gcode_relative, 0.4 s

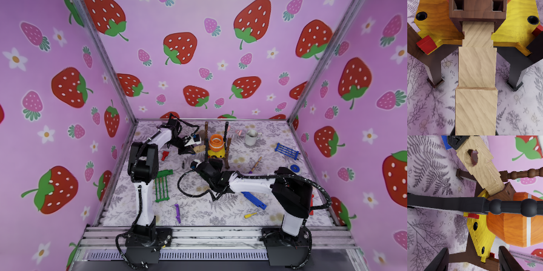R 329 10 122, 88 1 -48, 47 -23 85, 49. L 425 120 83, 2 -66 -75, -100 -3 0, 22. Camera -124 55 882, 64 0 -77, 0 -100 -1

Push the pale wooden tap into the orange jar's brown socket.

T1 G91 G1 X0.0 Y0.0 Z0.0 A0.0 B0.0 C0.0 S50.1
T2 G91 G1 X-0.8 Y0.4 Z-1.4 A0.0 B0.1 C0.0 S0.0
